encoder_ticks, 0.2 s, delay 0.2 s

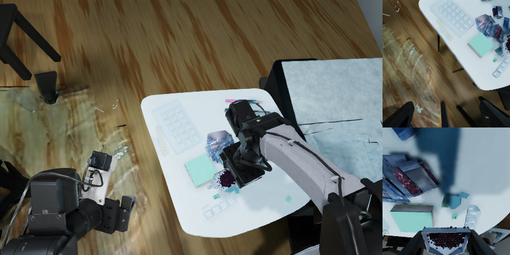R joints 9 93 63 -59 -9 83, 267 -153 79, -3 17 -99, -96 -27 -1, 54. L joints -11 58 56 -55 15 11, 244 143 206, 47 -35 -81, -47 -88 10, 84. Camera 69 11 816, 44 -10 -89, -22 -98 0
2153,3109,2764,1375,1944,2998,54,1918,2703,2683,1426,2218,2175,84

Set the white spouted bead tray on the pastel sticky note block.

2153,3132,2770,1383,1942,3015,50,1730,2740,2451,1857,2299,2194,84
